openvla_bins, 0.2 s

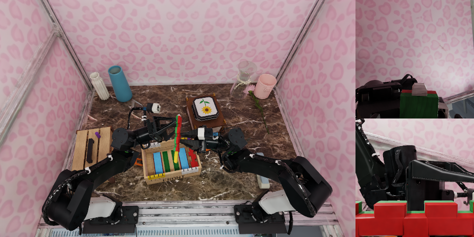R 9 69 719, -98 -13 -16, 8 -94 33, 18. L -10 20 720, 93 -33 -12, -25 -35 -90, 63. Camera 940, -2 -55 -83

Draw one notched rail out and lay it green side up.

128 128 128 128 128 128 0 128 128 128 128 128 128 178
